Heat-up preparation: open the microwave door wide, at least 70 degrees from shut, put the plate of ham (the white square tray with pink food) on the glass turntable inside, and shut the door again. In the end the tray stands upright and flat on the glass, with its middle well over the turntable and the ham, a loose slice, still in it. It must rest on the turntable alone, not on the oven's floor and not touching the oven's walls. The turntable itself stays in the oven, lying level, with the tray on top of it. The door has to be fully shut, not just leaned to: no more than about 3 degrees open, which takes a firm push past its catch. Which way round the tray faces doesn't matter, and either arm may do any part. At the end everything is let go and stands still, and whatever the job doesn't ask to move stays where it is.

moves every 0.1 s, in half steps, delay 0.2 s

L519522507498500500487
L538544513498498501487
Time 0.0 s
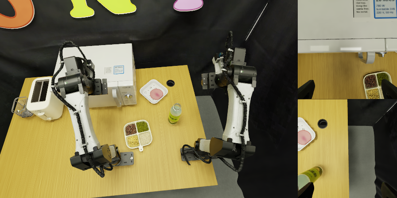C562 R572663356500588547600498504094 L436662350499587550600498505094

L548552516498498501493
L545546519503494503487
L538536523509490506487
L531530524511490507493
L525536526511490505490
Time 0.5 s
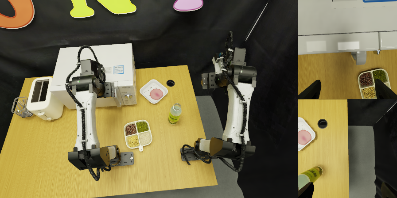C562 R572663356500588547600498504094 L445675351502591542600497502073

L512536528513488505490
L508536527511490505495
L503514523514492503500
L498506524516494504491
L495508521514494503491
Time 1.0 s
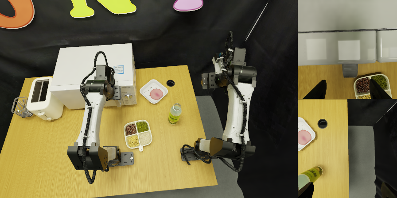C562 R572663356500588547600498504094 L451686354500592540600498504061

L496512518511496505495
L496508516511498505500
L496504516512498503500
L497502514510498502500
L497502514510498502500
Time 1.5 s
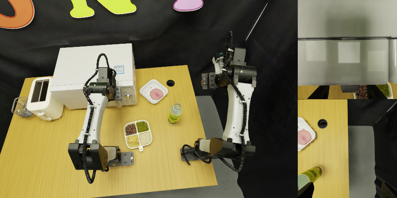C562 R572663356500588547600498504094 L451691356499591542600498506052

L497504514509498504500
L497504512507498504500
L496498509507498504500
L496492507507498504500
L496492507507498504500
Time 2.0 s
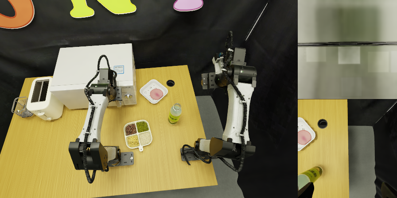C562 R572663356500588547600498504094 L451694357499590543600498506052

L497494505505498503500
L497494505505498503500
L497494503
L498494501
L500494500
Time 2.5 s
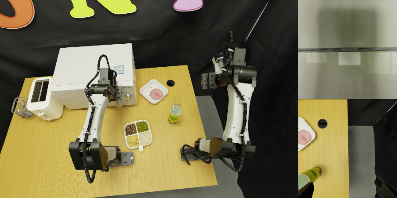C562 R572663356500588547600498504094 L451694358498590544600499506052

L500494500
L500496500
hold
hold
hold
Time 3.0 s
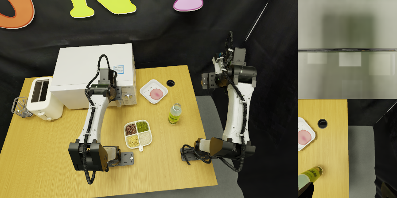C562 R572663356500588547600498504094 L451693358497589546600500506052

L500500498500500500460
L500500498500500500460
L500500500500500500467
L492500498500498502480
L492500498500498502480
L494500499500500502480
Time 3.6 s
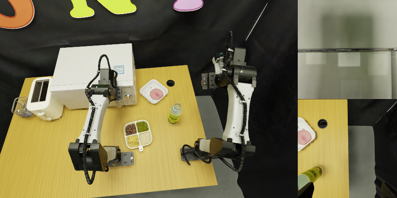C562 R572663356500588547600498504094 L452693358499589546600498506021

L494500480500506502490
L492500463500512502490
L488500438500522502490
L484500414495532503490
L475500389491540504490
L468502367486544509490
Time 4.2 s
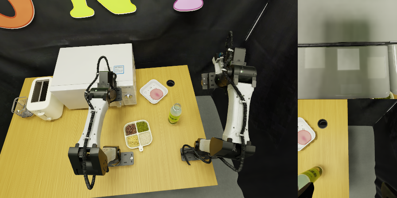C562 R573663356500588547600498504094 L452693358501586551600497503021

L470502394486534509490
L467500416490528508490
L463498423494526507490
L465498438497522505490
L475498465499514504519
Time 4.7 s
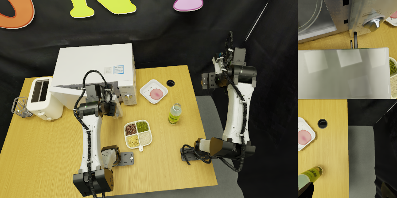C562 R573663356500588547600498504094 L449693338513588546598497478021

L484496490499504504520
L487496501499500504516
L501494504
L505494505500506498500
L505494505501506496500
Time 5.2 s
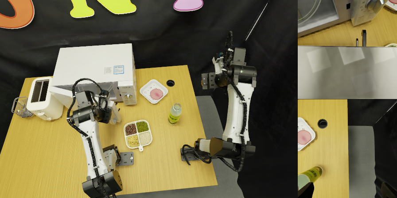C562 R573663356500588547600498504094 L444693331512589544597499474039

L501458502500504500500
L498422500
L496394499501500504500
L494390499501498506500
L494414515500496508500
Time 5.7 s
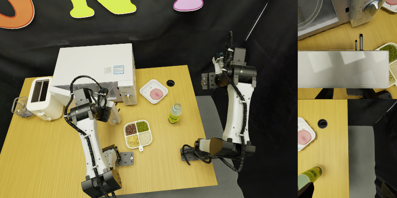C562 R573663356500588547600498504094 L444686331513589544596500472040

L502448525490496506500
L510488544485496503488
L510506562485492505488
L503514554487490503494
L501506566494488507491
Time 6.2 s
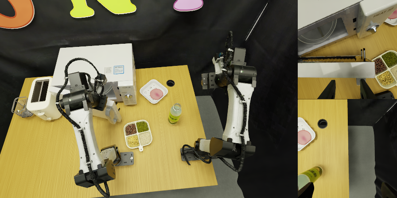C562 R573663356500588547600498504094 L443670340506588547595509470032

L498496578502488509491
L501494572504490507495
L498524559505490505500
L498546545505490503500
L498566524504492501500
